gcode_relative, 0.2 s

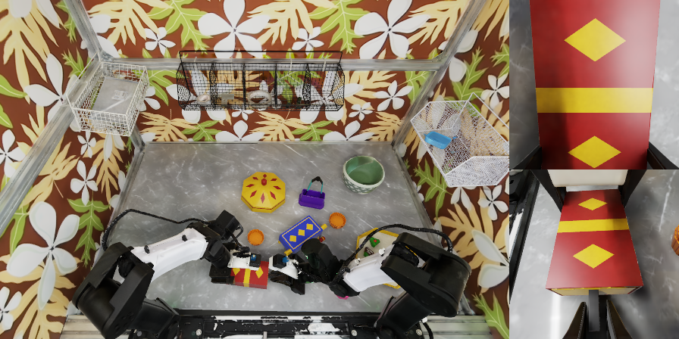R 150 -3 18, 7 81 -58, 99 -12 -4, 16. L 166 126 27, -7 -32 -94, -99 13 3, 73. Camera -117 59 888, 63 0 -78, 0 -100 0

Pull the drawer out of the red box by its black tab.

T1 G91 G1 X-0.2 Y0.5 Z0.0 A-0.1 B-0.1 C0.2 S0.0
T2 G91 G1 X0.4 Y0.1 Z-0.1 A0.0 B0.0 C0.0 S61.7
